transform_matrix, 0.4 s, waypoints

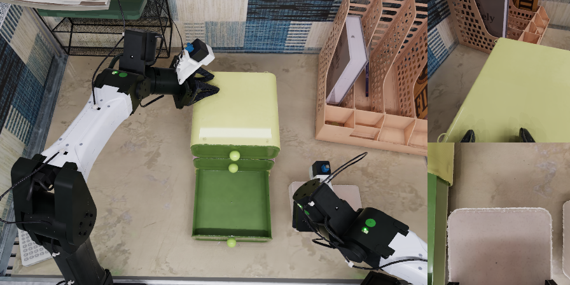R 205 -172 103, 47 6 -88, 1 -100 -6, 60. L 455 60 239, 26 -86 -43, -96 -30 1, 35. Camera 10 40 858, 43 2 -90, 2 -100 -1
right matrix: 0.880 0.015 0.475 0.205 -0.017 -0.998 0.062 -0.172 0.474 -0.063 -0.878 0.103; gripper: 0.060
left matrix: 0.133 -0.955 0.264 0.455 -0.410 -0.296 -0.863 0.060 0.902 0.007 -0.431 0.239; gripper: 0.035

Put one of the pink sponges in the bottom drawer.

right matrix: 0.897 -0.012 0.442 0.204 0.008 -0.999 -0.043 -0.116 0.442 0.043 -0.896 0.136; gripper: 0.054
left matrix: 0.230 -0.942 0.245 0.451 -0.448 -0.326 -0.832 0.066 0.864 0.082 -0.497 0.210; gripper: 0.036
